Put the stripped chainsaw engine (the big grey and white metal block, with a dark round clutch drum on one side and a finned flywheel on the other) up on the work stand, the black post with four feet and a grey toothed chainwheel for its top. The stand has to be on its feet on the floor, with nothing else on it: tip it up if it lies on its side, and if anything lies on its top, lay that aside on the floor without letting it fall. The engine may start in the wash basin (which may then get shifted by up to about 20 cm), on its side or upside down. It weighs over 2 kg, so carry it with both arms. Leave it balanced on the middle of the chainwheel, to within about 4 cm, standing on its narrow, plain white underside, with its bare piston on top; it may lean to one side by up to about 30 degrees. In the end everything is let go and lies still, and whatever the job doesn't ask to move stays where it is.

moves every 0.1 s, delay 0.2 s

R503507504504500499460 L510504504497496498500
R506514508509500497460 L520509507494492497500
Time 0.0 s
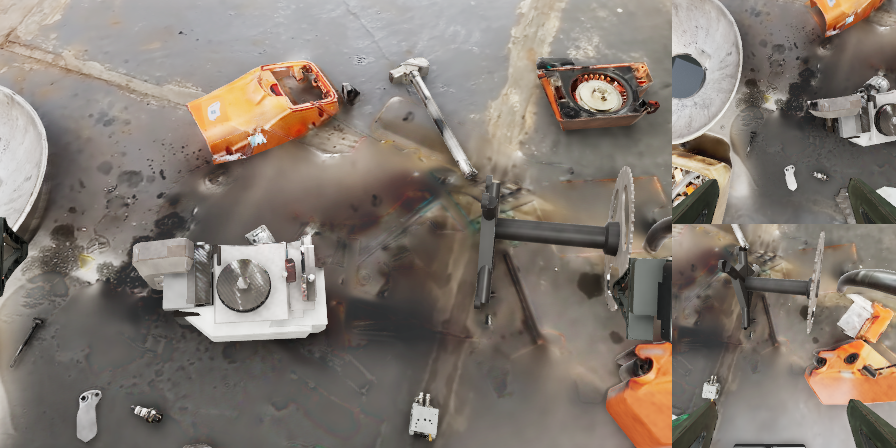C561 R582626303501589545600500497092 L416624312503587549600499495093

R509522513516501495478 L536515513491483495500
R511524513521501493500 L544517516490474496500
R512528513524502492500 L552520517491465498500
R512533514525502491500 L554522517494457500500
R511534511525502491500 L555525514498452503500
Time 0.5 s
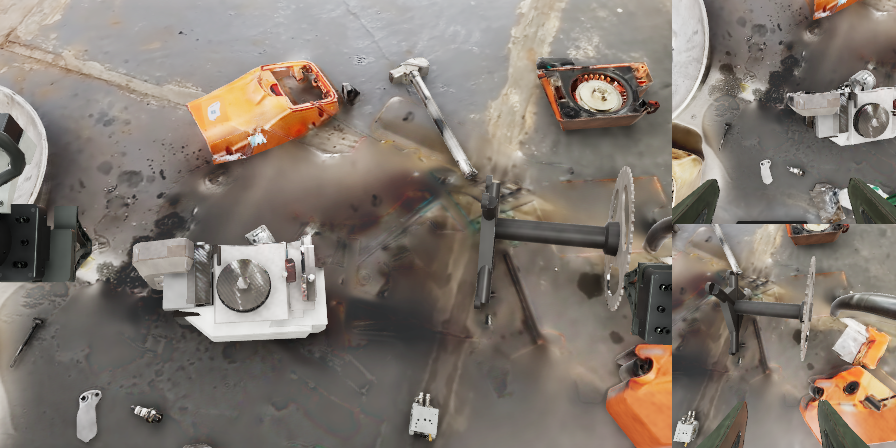C561 R586636311507578563600495496051 L432631315503593537600496503093

R510534507524502491500 L554526512503450506500
R509531501522503492500 L551526509508451508500
R508529497521503492500 L549525507513453508500
R506525492518503492500 L542522505517457507500
R505524489516503493500 L538519504519462506500
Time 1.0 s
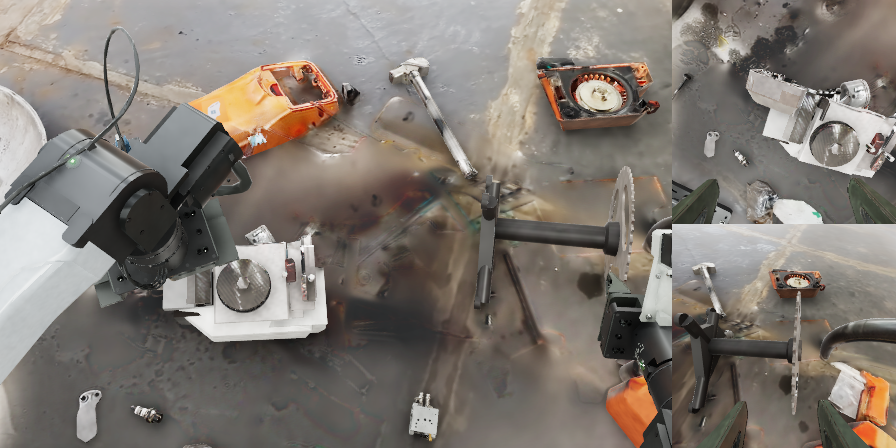C561 R589650317515545588598485491051 L459645317481595524589507545093

R505519487514504494500 L531516504519467504500
R505518486512504495500 L528514504519472502500
R506514493509504496500 L518514505516478501500
R507511501507504497500 L510515507513483500500
R508508508503503498500 L501514510510489500500
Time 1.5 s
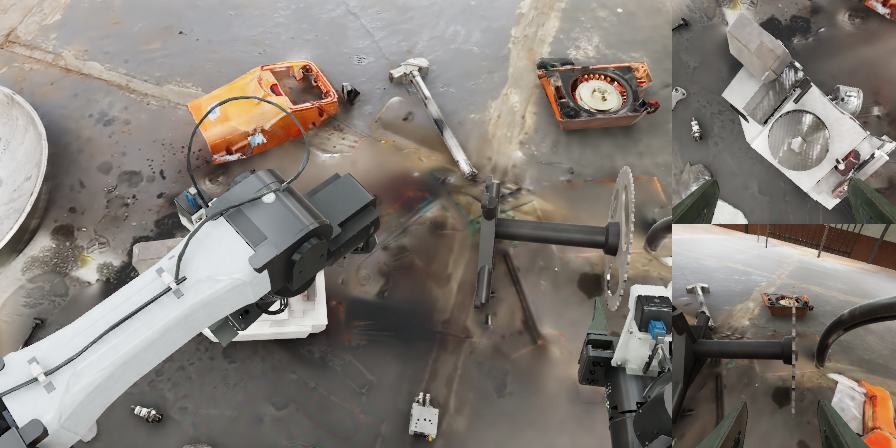C561 R589660314520522595597479484051 L476656316463589526565505576093

R507508511 L494516509507493502500
R505501508 L493512506504497503500
R504496505 L494505504503498503500
R504490503504502498500 L496500504503499502500
R503489503504502498500 L496499503503499502500
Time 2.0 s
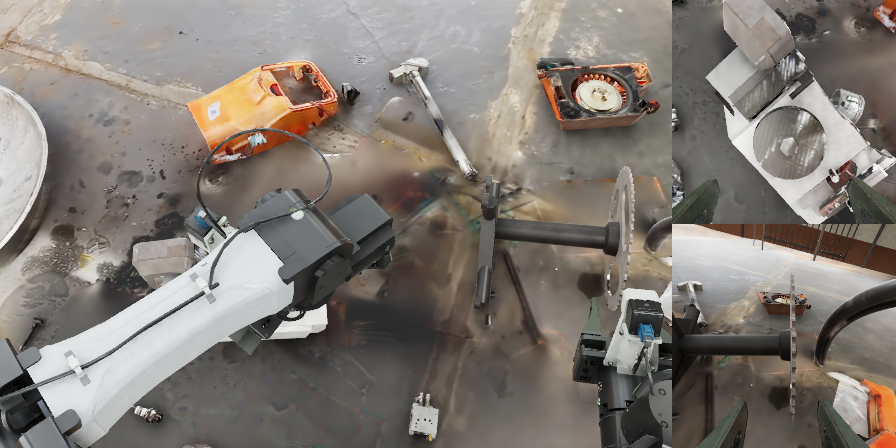C561 R591665316522521595596479482051 L477662317461587529557498582093

R503491502503501499500 L496499503503499502500
R503492502 L496500503503499502500
R502492502 L497499503
R501492502 L498498502
R501493502 L499498501
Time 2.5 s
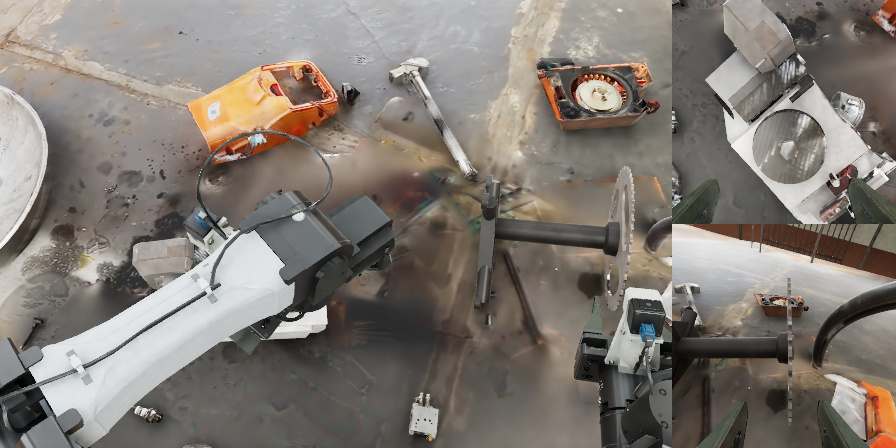C561 R591665316523519595596478481051 L477662317459586530556498583093

R501493502
R501493502
R501494502
R501495502
R500497501
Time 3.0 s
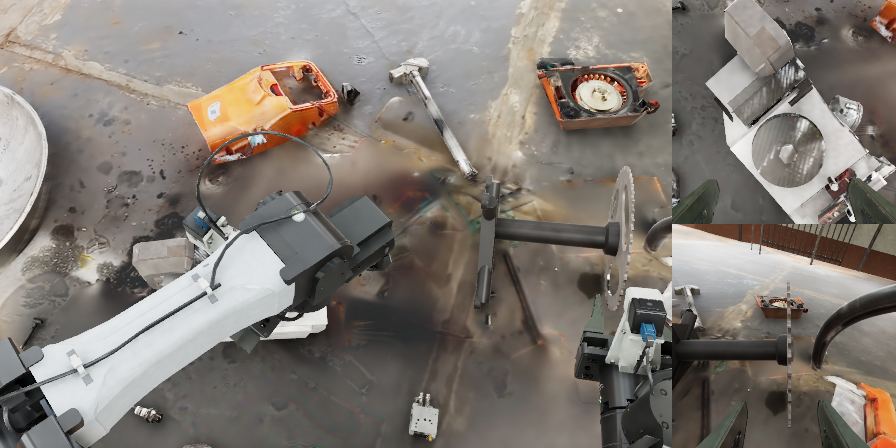C561 R592664316523518596596478481051 L476662318459586531556497583093

hold
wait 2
R503500507 L498505503
R507501514 L496511506
R508506518 L493514507
R506510516 L491512506
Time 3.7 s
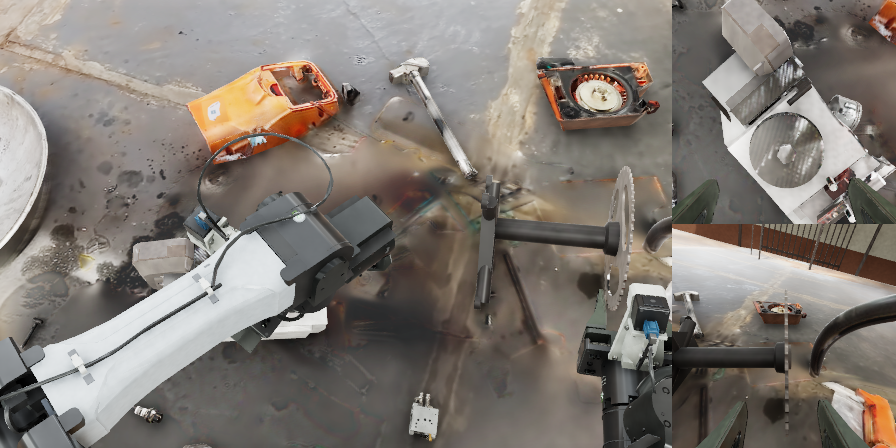C561 R592661318524515596595478480051 L477663318459586531556496583093

R503509513 L492509505
R502508509 L494504503
R501507507 L495502503
R501507507 L495502503
R501507508 L494502504
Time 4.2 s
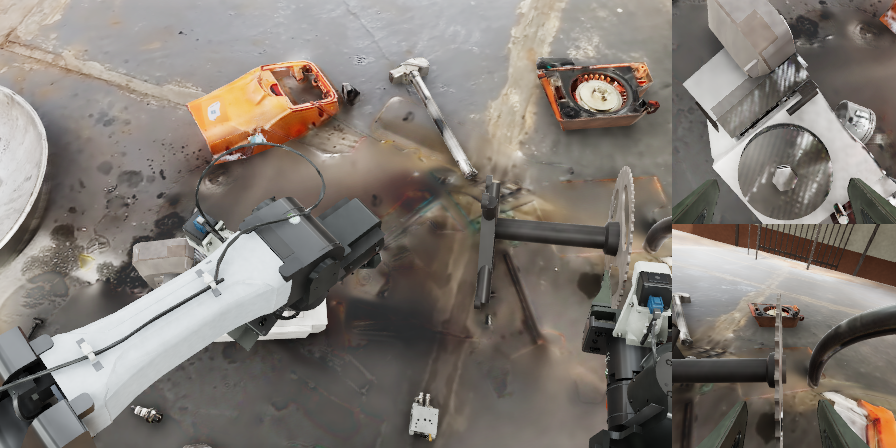C561 R595662324525516596595478479051 L475669320459586530555497584093

R501507508 L494502504
R500508508 L494501504
R500508506 L495499503
R499507504 L495498502
R498507502 L496498501
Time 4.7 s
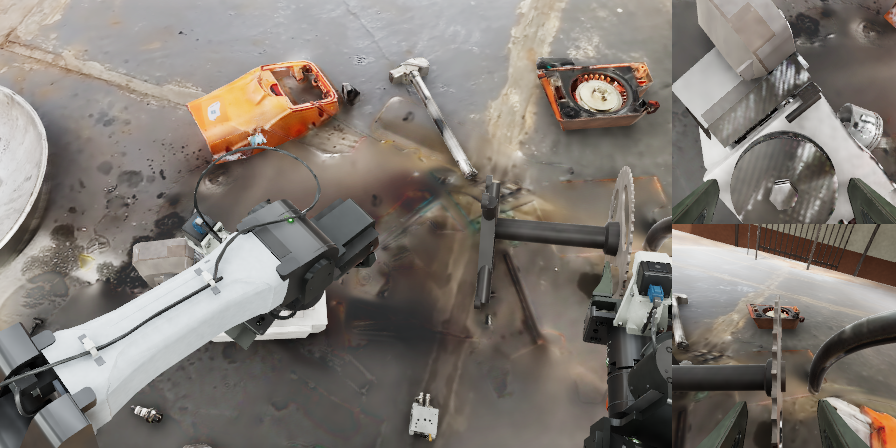C561 R596663327525516596595478479051 L474671321459586531555497583093

R498506501 L496498502
R498507501 L496498502
R498506500 L496498501
R498506500 L496498501
R498505500 L498499501
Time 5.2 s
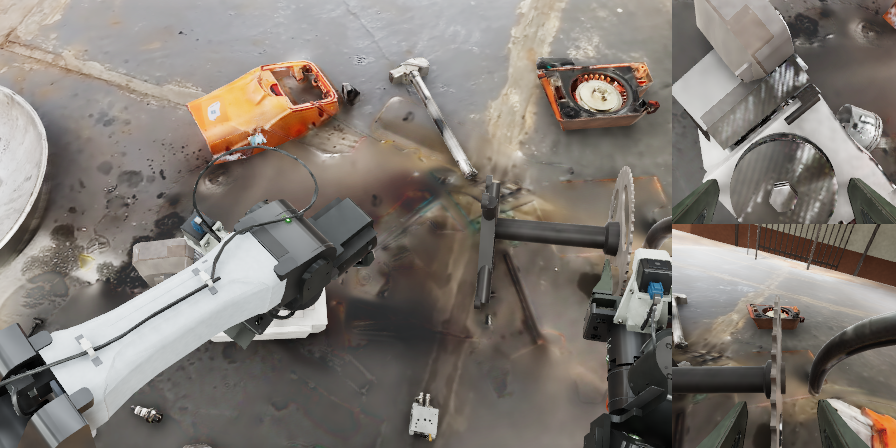C561 R596663328525516596595478479051 L473671321459586531555497583093

R498505500
R498504500
R498503500
R499502500
R499501499
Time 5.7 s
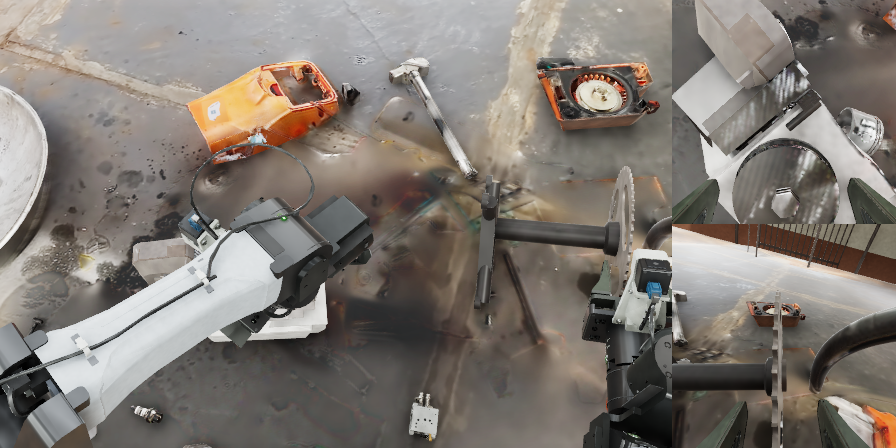C561 R596664328524517595595478480051 L472671322459586531556497583093

R499501499500500500460 L500499500500500500460
R499500499500500500460 L500500500500500500460
R499501499500500500469 L501499500500500500460
R500500499500500500488 L500499500500500500460
R500501499500501500492 L501500500500500500460
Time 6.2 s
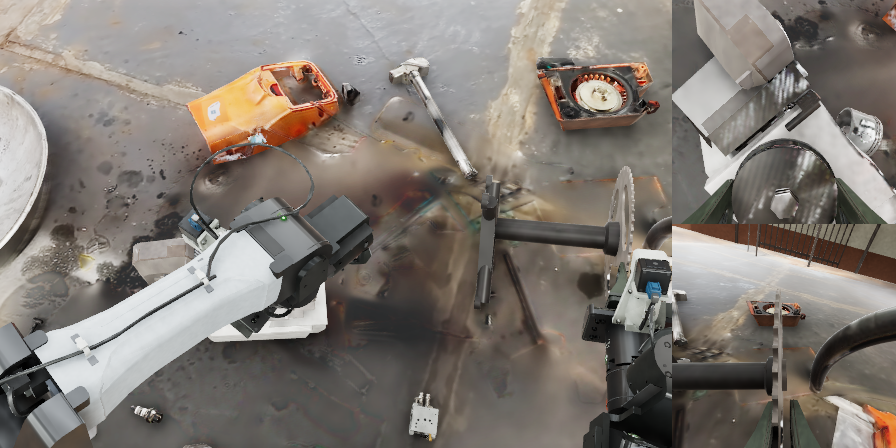C561 R596664328524517596595478480010 L472671322459586531556497583067

R500501499500501500491 L501500500500500500460
R500501499500501500491
hold
hold
hold
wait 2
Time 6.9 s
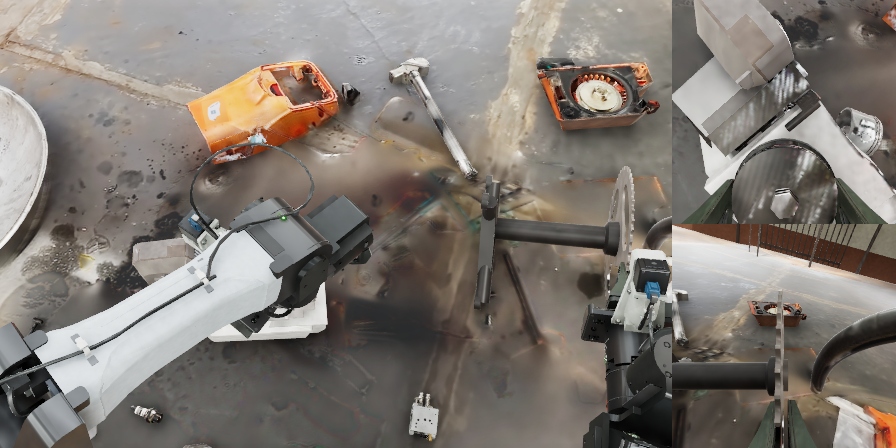C561 R596664328524517596595478480009 L472671322459586531556497583067

R497497500499500498491 L501499501500504500490
R494494500498500496491 L500498501500508500490
R490487501498500492492 L499497501500515500490
R486482503498499489492 L498496501500521501490
R482475505498498484492 L497496503500525502490
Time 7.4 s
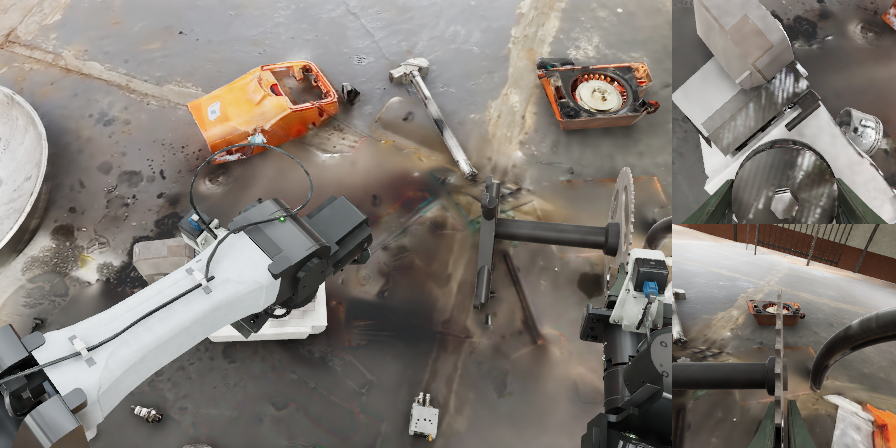C561 R596664328526518595595477478009 L472671322460586532558497581067

R478469508498496479492 L497496504500528503490
R473463512499494474491 L496496504500529504490
R469458515499492471491 L495496504499529504490
R466458516499491470491 L495496505499529504490
R464459516499490470491 L495496506500529504490
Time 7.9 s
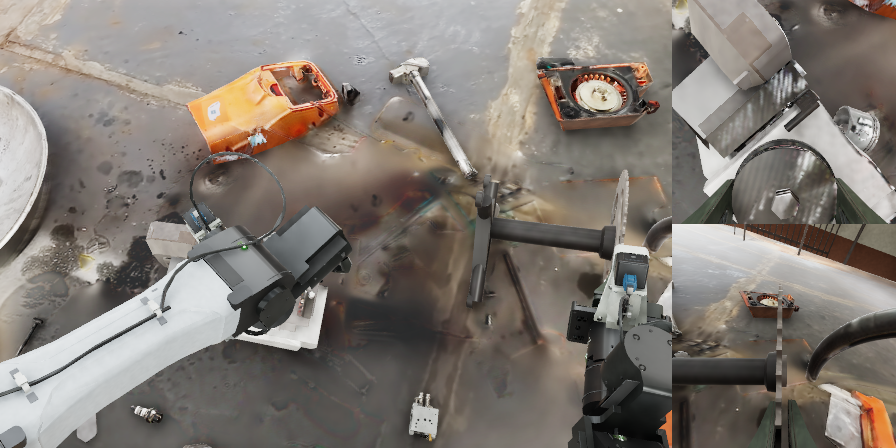C561 R592662326534522591592470473009 L473671322473587542579494562067

R463461516498490470491 L496496506500530504490
R462463515497490471491 L497496505500530504490
R461466515497491472491 L499496505500531504490
R461468514496491473491 L500497504500532504490
R461472514496491473491 L501497503500532504490
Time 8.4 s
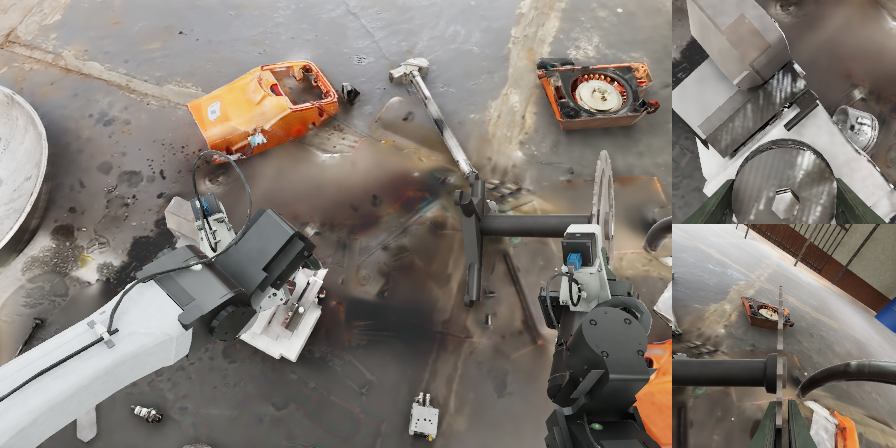C561 R583654329537518591582448476009 L471671323487586549594494534067

R463475513496492474491 L502496502500533504490
R464478512495493475491 L503496501500533504490
R463480512495494474491 L504496500500534504490
R463482511495494475491 L505496499501535503490
R463484510495495475491 L506496499501536503490
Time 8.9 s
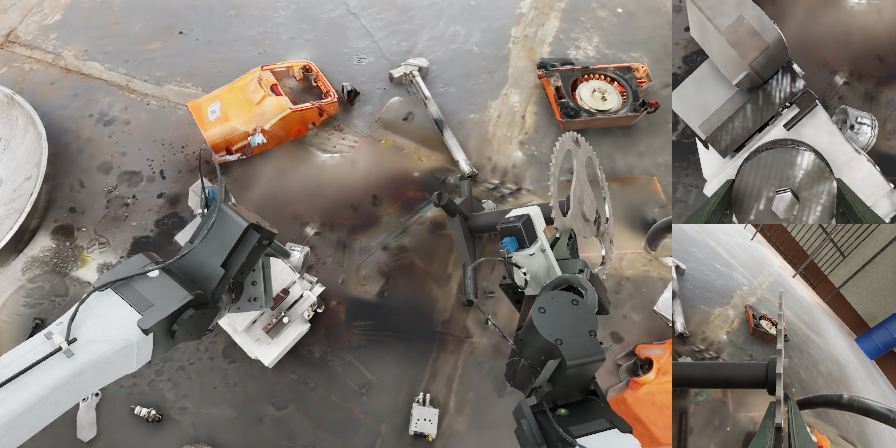C561 R571649332538513592569430481009 L470671326502586551600494505067

R464487510494495476491 L507496498501536503490
R465489509494496476491 L508496498502536503490
R466491508494496477491 L509496498502537502490
R467493508494497477491 L509496497502537502490
R467494507494497477491 L509496497503537502490
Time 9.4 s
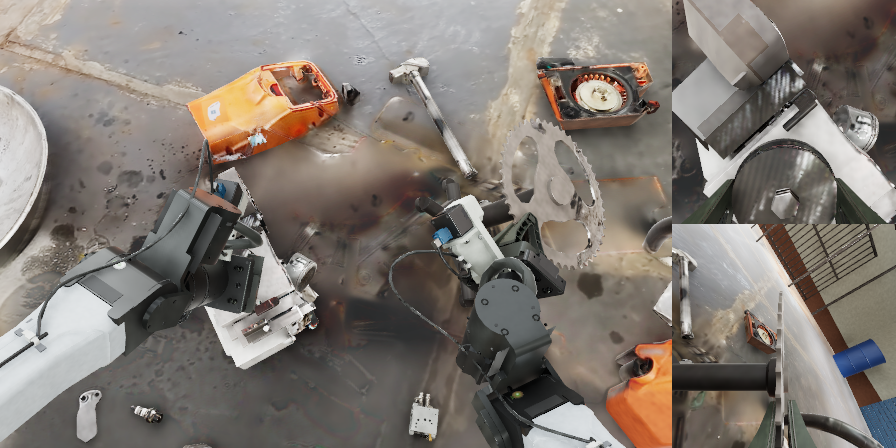C561 R559646335538509592552415487009 L470671327517587547596495473067

R467496507494498478491 L510496497503537501490
R468498507495498479491 L511496498503537501490
R469499507495499480491 L511495499503537501490
R472501506495500481491 L510495501503536500490
R475501506496501483491 L511495502503535500490
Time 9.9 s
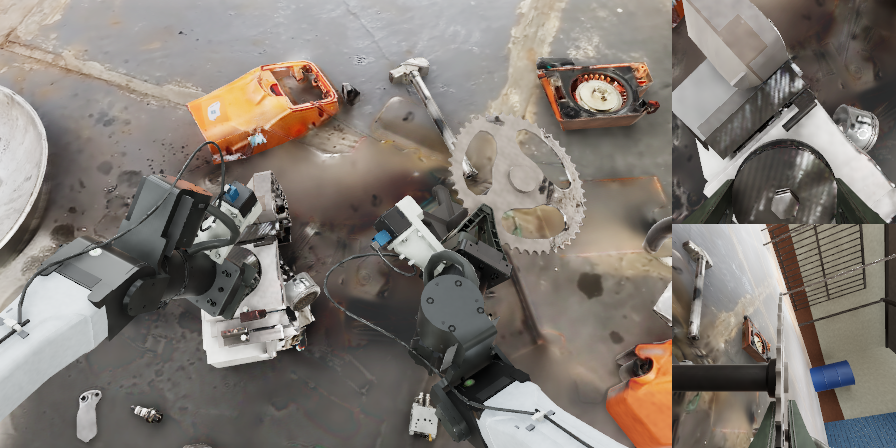C561 R547647338536505593529405494009 L470671327532587538581495442067

R485499504498502489491 L512495503504529499490
R490497504500503492491 L513495503504527498490
R495495505501505496491 L513495502504525497490
R497494505502506498491 L513495503504524497490
R499492505503506500491 L513495502504521497490
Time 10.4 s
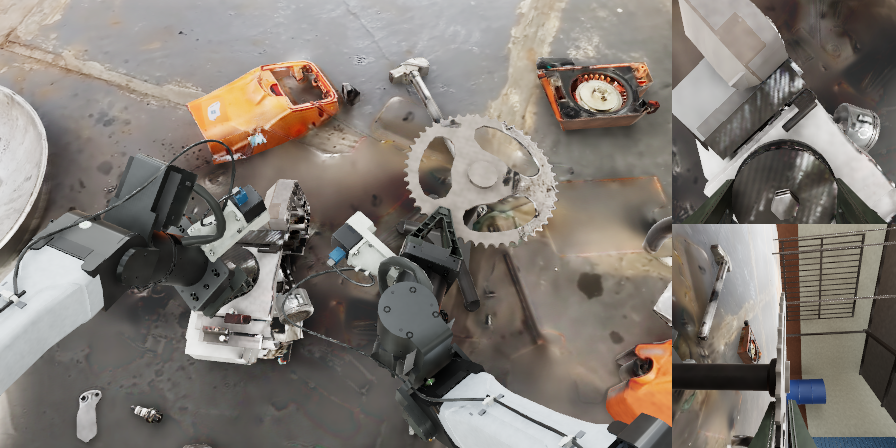C561 R536651339532504595506400502009 L470671327539588527564496423067

R501491505504506501491 L512496502504519497490
R500492505503506501491 L512497502504518497490
R498493506502505500491 L512498503503518497490
R497494507501505499491 L511498503503518497490
R497494507501504498491 L511498503503516497490
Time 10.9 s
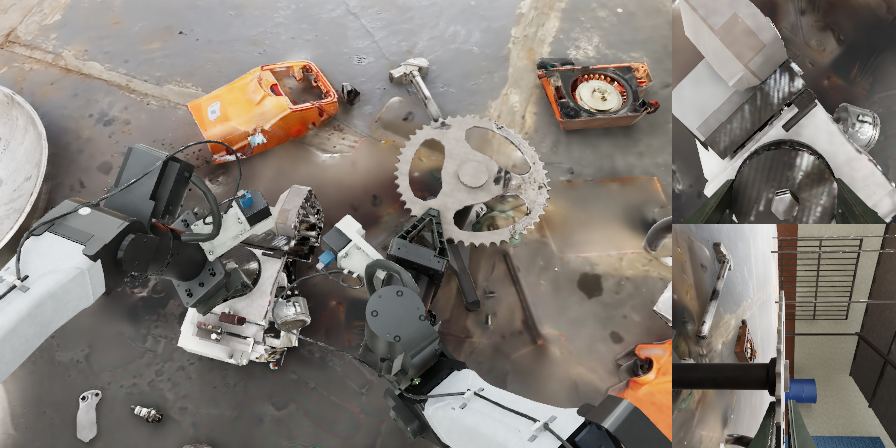C561 R533652340533502594501400502009 L471671327543588522552496415067

R498494506501503499491 L511498502503513496490
R498494506 L511498502503511496490
R498494506 L510498502503510496490
R498494506 L510498502503510497490
R498494506 L510498502503509497490
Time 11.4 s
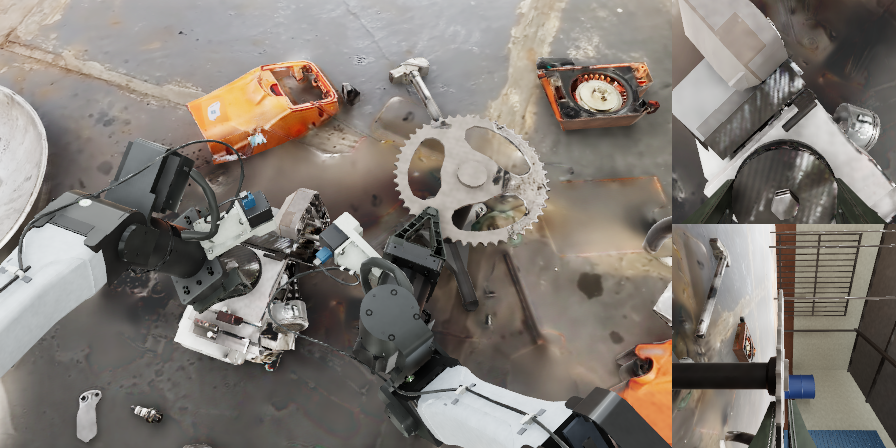C561 R533652340536501593500400501009 L471671327544588519547496412067

R499494505 L508498502503507497490
R498494504 L506499502502504498490
R498494503 L505499501502503499490
R498495503 L504499501
R499495502 L503499501
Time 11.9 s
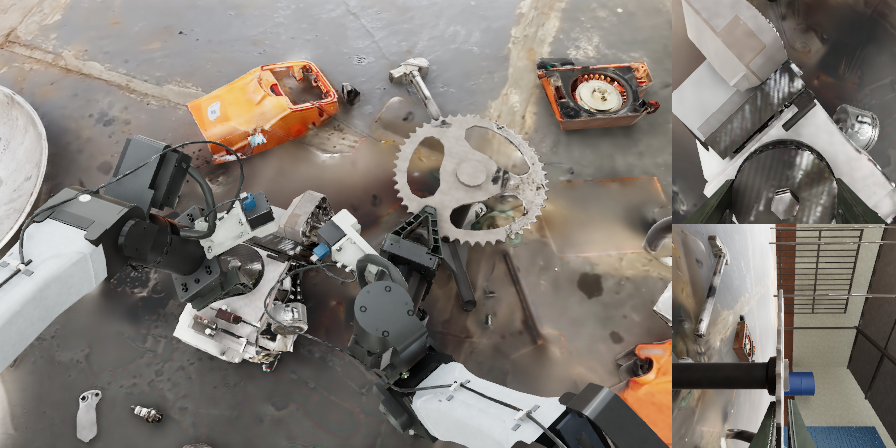C561 R533652340538501593500400501009 L472671327548586517540496409067

R499495502 L502499501
R499495502 L502499501
R499495502
R499496501
R499496501
R499496501
R499496501
R499496501
R499496501
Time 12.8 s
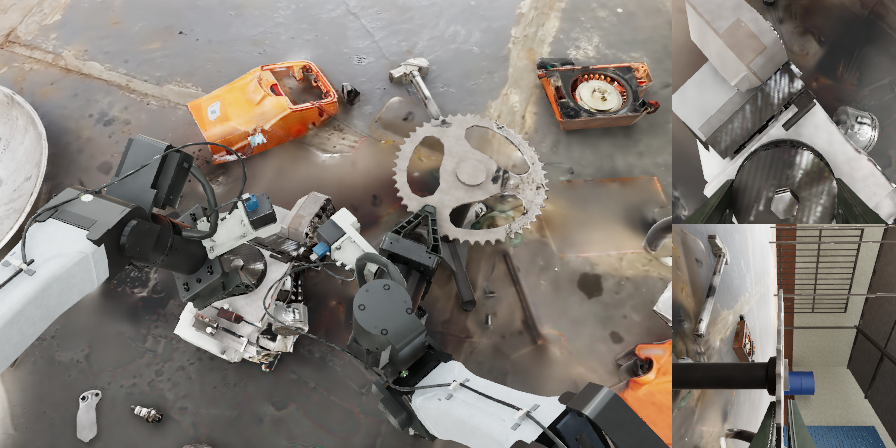C561 R533652341538501593500400501009 L472671327548586517539497408067

R499496501
R499497501
R499497501
R499497501
R499497501
R499497500
R500497500
R500497500
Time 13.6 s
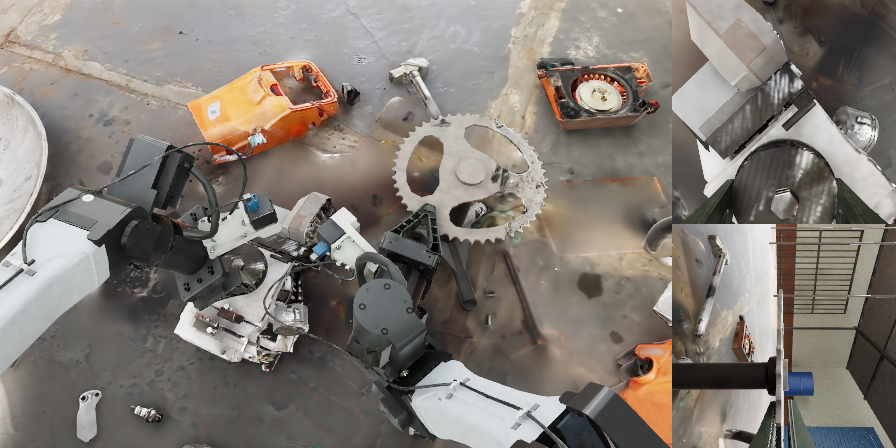C561 R532651341538501593499400501009 L473671327548586517539497408067

R500497500
R500497500
R500498500
R500498500
R500498500
R500498500501500500540 L499500500499499500526
R500498500501500500540 L499500500499499500526
R501502498500500502540 L498500499499498500521
R504515495497501502540 L491507494495496501500
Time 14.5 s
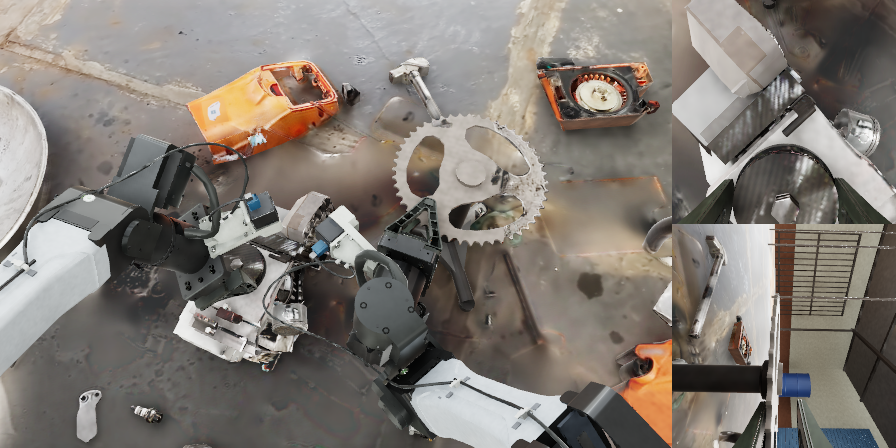C561 R532649342537499593497400500034 L474670329549585519537499407081

R505517495497502502537 L490507494494496501500
R505520495497503502517 L491507494495496501500
R505519495497503501500 L493506496496497500500
R505519496496502499500 L494505497497497500500
R504518496496502498500 L496504497498498500500
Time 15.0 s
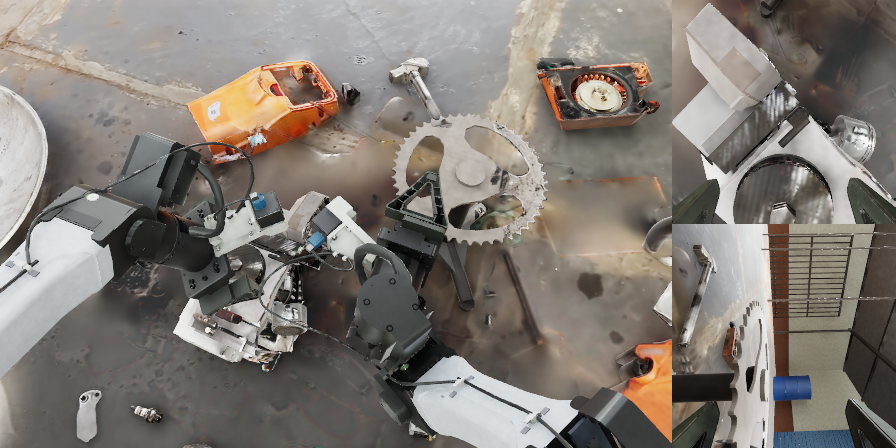C561 R531646342535497594500400497090 L475669328549585519537499407092

R503514497497502498500 L499502497
R503509487 L495492497
R505506476 L491483496
R506499467499500501500 L489477497501497500500
R504485462501498504500 L491470501503495499500
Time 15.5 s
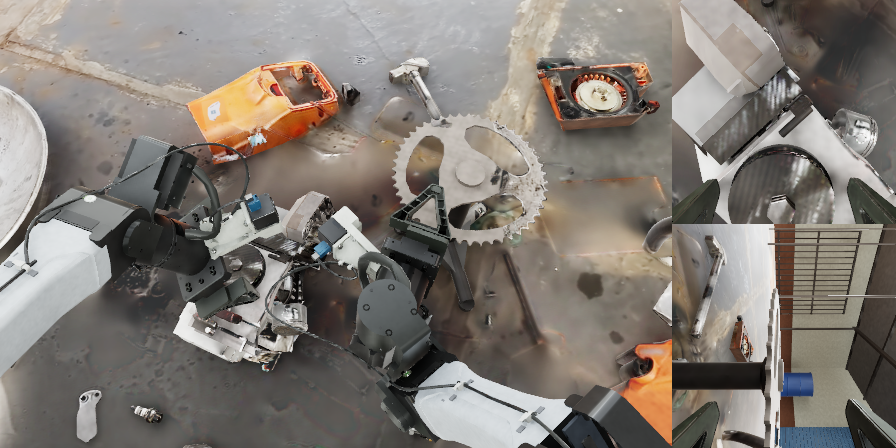C561 R533652340537501593498400502090 L472671327548586516539496408092

R502473469500497510500 L497468505505490499500
R500471477497497513500 L499469508506485500500
R495463487495495520500 L501472508505478501500
R488450496495493528500 L502474507504473502500
R480437502495491537500 L504477505504469502500
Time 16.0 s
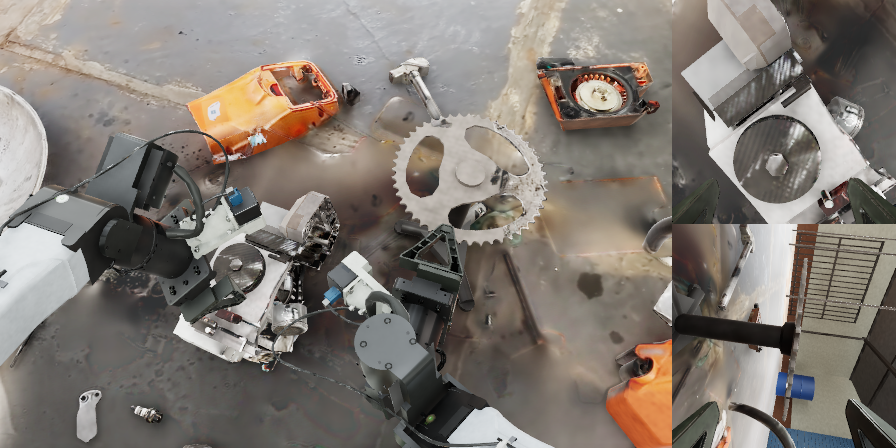C561 R537653327536514592493402517090 L468666325544588519550493414092

R476435505493490541500 L503479504504466502500
R474447508491490541500 L502483503504464501500
R475458512489490539500 L501487502503463500500
R473470515486488538500 L500490501504462500500
R469478519483487537500 L500490501505461499500
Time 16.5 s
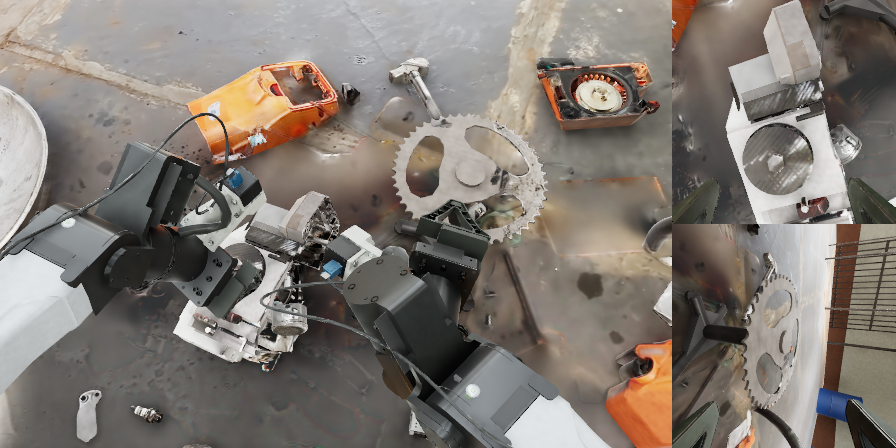C561 R533638326523541588519409538090 L471660325533588534577496437092

R465485520479485535500 L499489501507461499500
R463487519478483535500 L498488501509461498500
R462484518479482536500 L497489501511462497500
R462482516479482536500 L497489500512462496500
R463481513480482534500 L496489500514463495500
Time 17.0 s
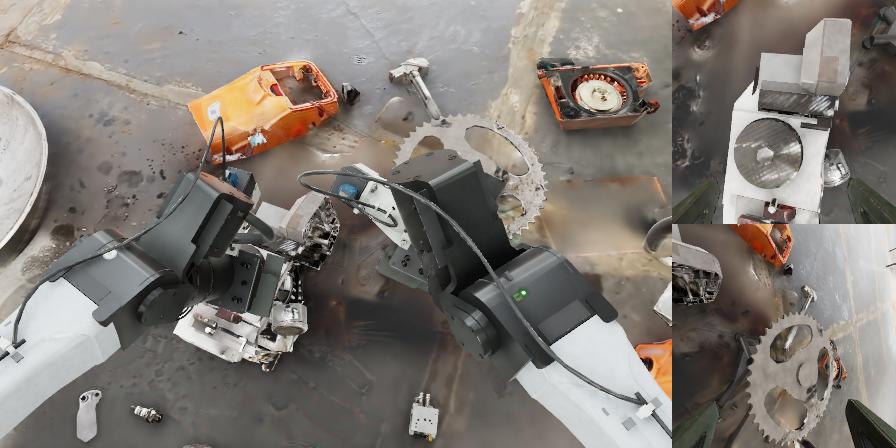C561 R528634334495568573546436562090 L474660323515587546597497475092

R463481511481482532500 L496490500515463495500
R466480509484484529500 L495493499515466495500
R469479508486485527500 L495494500515468495500
R474479506489487524500 L495498499514471496500
R477479505491488522500 L496501499513474497500
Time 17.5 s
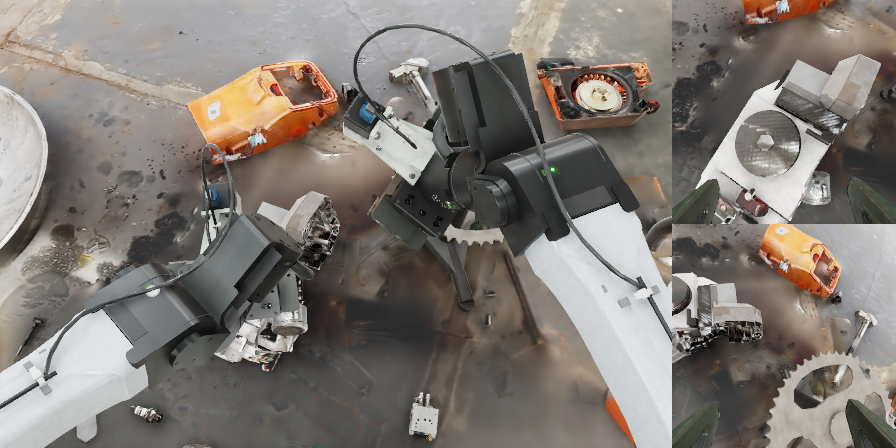C561 R520633340462579548553476581090 L475658321498580559599492515092

R481480503494490518500 L496504499511478498500
R484481502496491515500 L496504499511480499500
R488482500499493511500 L495507504509485500500
R491484500501495509500 L494511509508488501500
R493485500502496507500 L493512513506493502500
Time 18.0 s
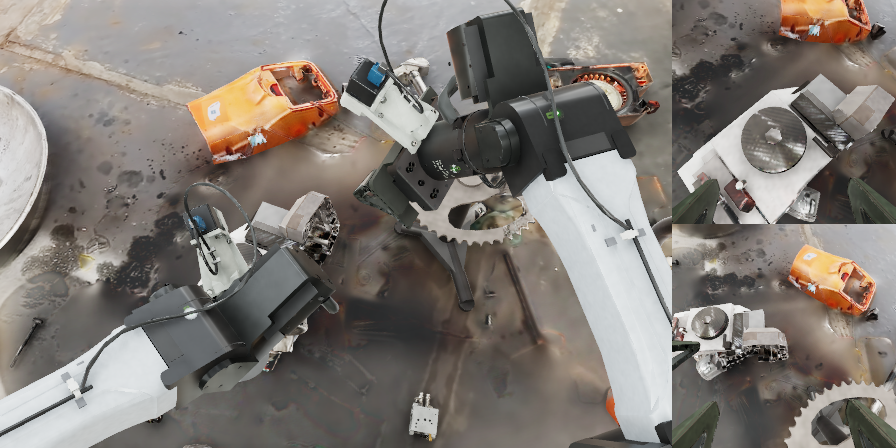C561 R514632343444576534549498587090 L475659319485574565590483540092

R495486500502496505500 L494510513505496503500
R496486501503497505500 L494506510504498504500
R496487501503497504500 L494503506503498504500
R497489501503497503500 L495501504502499505500
R498491501503498502500 L496499504502499504500
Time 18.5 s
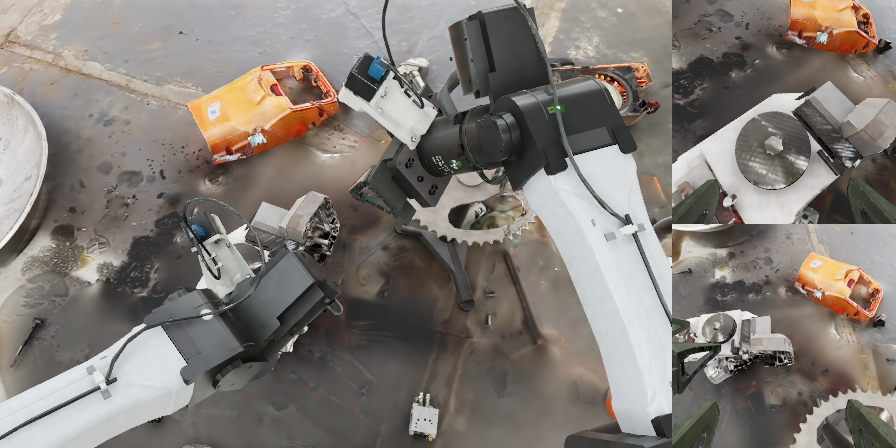C561 R513630343440574532547501588090 L475664322483572567587478545092

R499496501 L496499504502499504500
L496499504502499504500
L497499504502499504500
L498499503502500503500
L499498502
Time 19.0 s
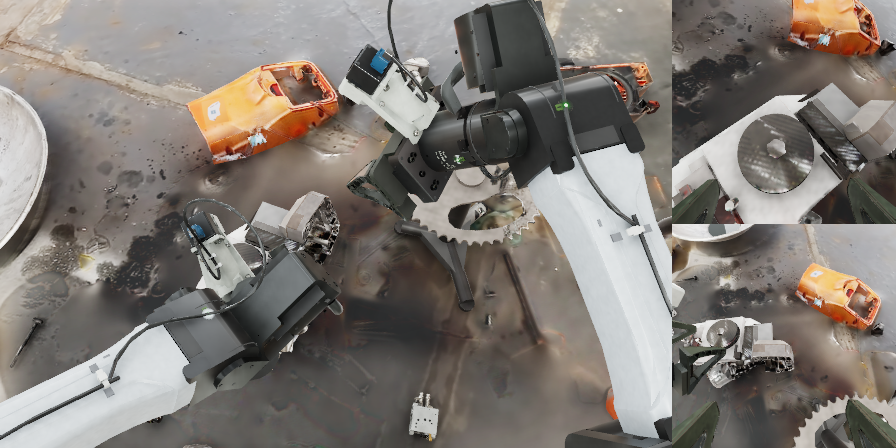C561 R512628343438571532546500589090 L474664322481571568587480546092

L500498501
hold
hold
hold
L497505503
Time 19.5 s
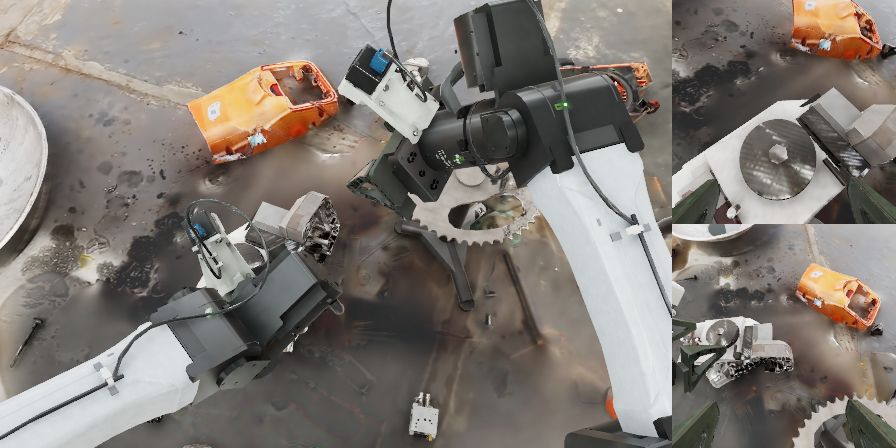C561 R512628343438571532546500589090 L474664323479570569587481546092

L493510506
L490514505
L492513504
L496511504
L498510504
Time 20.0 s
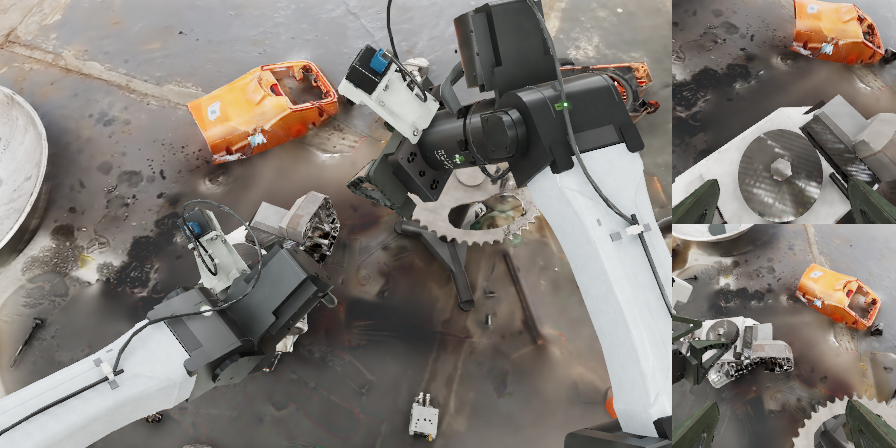C561 R512628343438571532546500589090 L472666326479568570586480546092

L499512503497501500500
L500513503497502500500
L500514503496502500500
L500513501496502500500
L501511499496502500500
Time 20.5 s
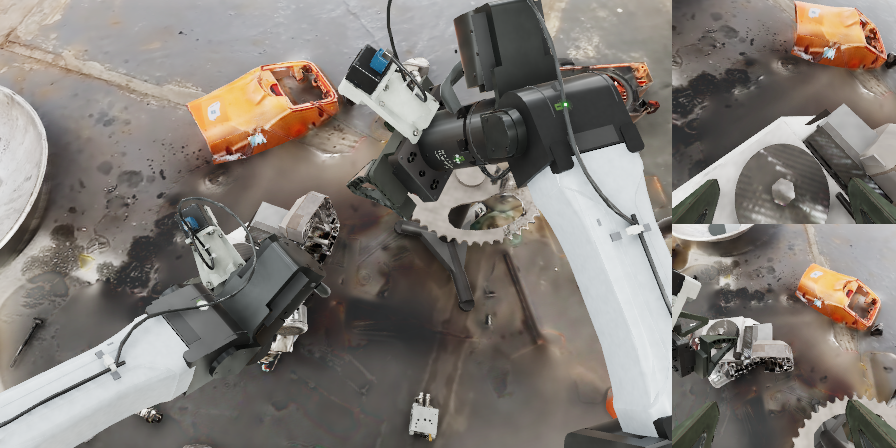C561 R512628343438571532546500589090 L470668328478567571586480546092

L502509497497502499500
L502508497497501499500
L502507497497501499500
L502506498497501499500
L502506498497501499500
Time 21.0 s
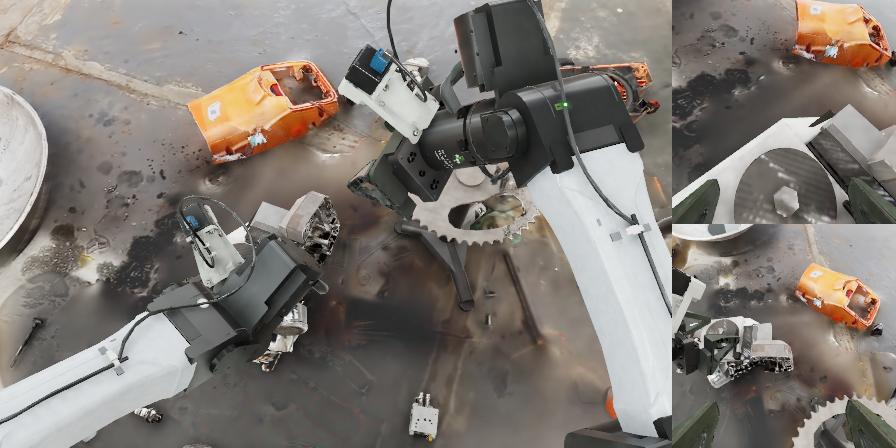C561 R512628343438571532546500589090 L470669329478568570587481546092

L501504498
L501502498
L500501499
hold
L500500500500500500460
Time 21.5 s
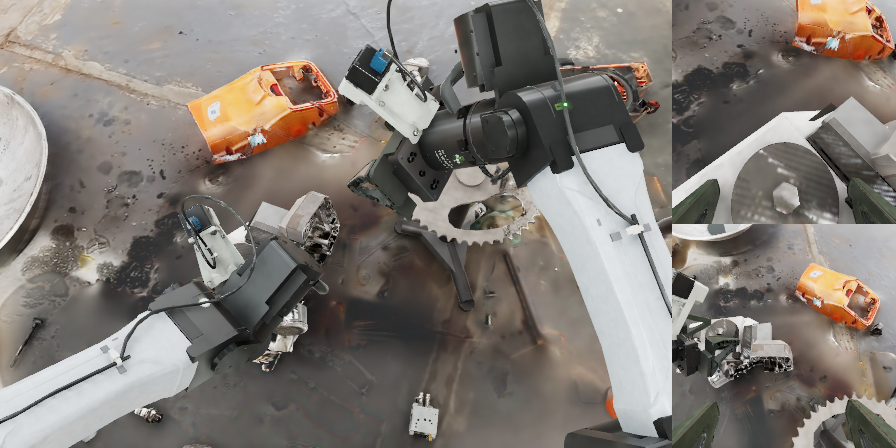C561 R512628343438571532546500589090 L470671329479570569587481545092

L500500500500500500460
L500500500500500499460
L500500500500500500460
L500500500500500500460
L500500500500500500460
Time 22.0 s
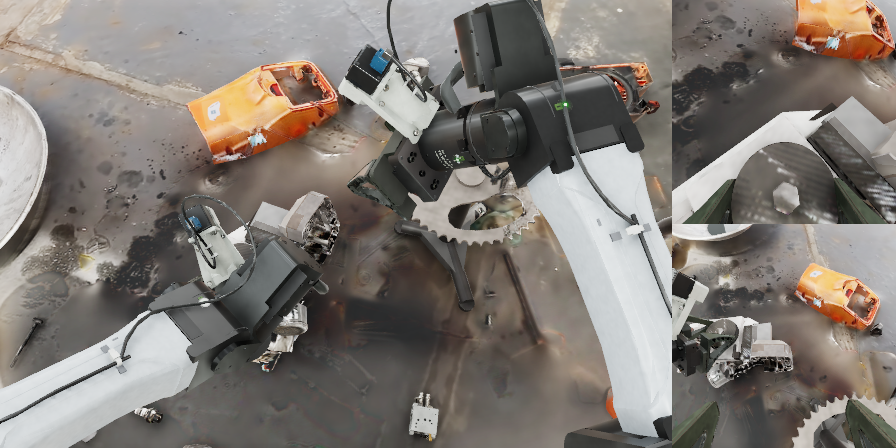C561 R512628343438571532546500589090 L470671329479570569587481545067

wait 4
L497498502499500496490
L494496504497501493490
L489494507493502487490
L485493509491503483490
L484492511490504481490
L484492511490505480490
